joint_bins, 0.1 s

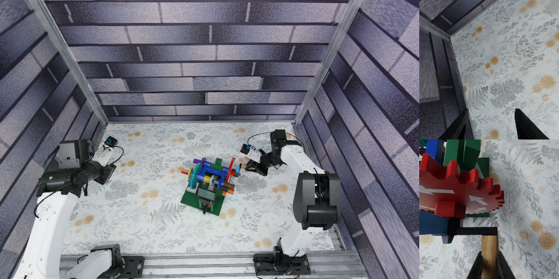R joints -2 99 71 -50 -37 -68, 354 -217 127, 18 60 -78, 94 -34 -4, 17. L joints 6 60 68 -55 0 35, 285 335 272, 67 7 -74, -35 -85 -39, 56. Camera -115 -36 903, 63 -1 -78, -2 -100 0

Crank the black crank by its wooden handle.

128 128 129 127 128 128 0 128 128 128 128 128 128 149
